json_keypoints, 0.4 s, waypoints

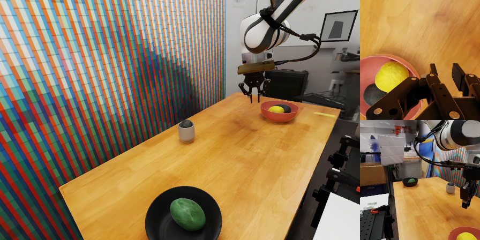R 573 -65 121, -13 -4 -99, 85 51 -13, 28. Camera 188 685 424, 71 -55 -44, -64 -76 -8
{"arm": {"points": [588.8, -59.6, 239.8, 553.0, -77.0, 124.1, 593.9, -52.8, 117.8]}}

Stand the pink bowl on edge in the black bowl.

{"arm": {"points": [633.4, -174.9, 232.0, 588.4, -182.9, 118.5, 634.5, -174.4, 109.7]}}
